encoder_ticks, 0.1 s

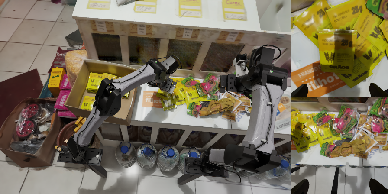R joints -12 76 98 -84 -5 -11, 272 -346 311, 46 1 -89, 1 -100 0, 91. L joints -47 137 131 -64 -2 -26, 380 -82 106, 26 -22 -94, -37 -92 11, 91. Camera -184 -9 919, 52 2 -85, 8 -100 2
1914,2910,3160,1087,1988,1924,91,1518,3608,3538,1322,2027,1753,91

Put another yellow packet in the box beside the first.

1914,2910,3160,1087,1988,1924,92,1522,3671,3603,1340,2025,1785,92
